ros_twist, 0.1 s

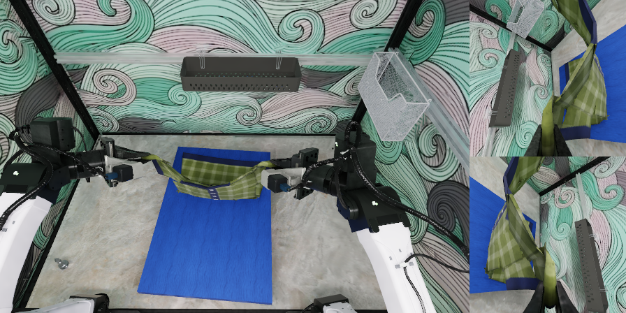R 269 -150 396, 58 73 -36, 55 -3 83, 11. L 292 156 391, 46 -82 -35, -59 2 -81, 11. Camera -117 -55 885, 64 0 -77, 0 -100 1

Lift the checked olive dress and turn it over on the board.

right_twist: {linear: {x: -0.076, y: 0.007, z: -0.099}, angular: {x: 0.03, y: 0.25, z: -0.01}}
right_gripper: {position: 0.000}
left_twist: {linear: {x: -0.079, y: 0.001, z: -0.105}, angular: {x: 0.03, y: 0.28, z: 0.00}}
left_gripper: {position: 0.000}
